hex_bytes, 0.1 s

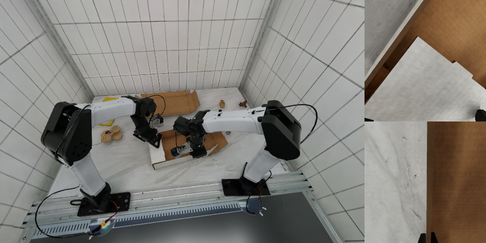R 63 625 332, 1 100 1, -27 -1 96, 2. L -159 609 391, 17 98 -12, 81 -21 -55, 92. Camera 675, 0 75 66, 100 0 0

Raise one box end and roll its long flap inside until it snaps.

800800800800800800FFF80D7FF7FD800800800019
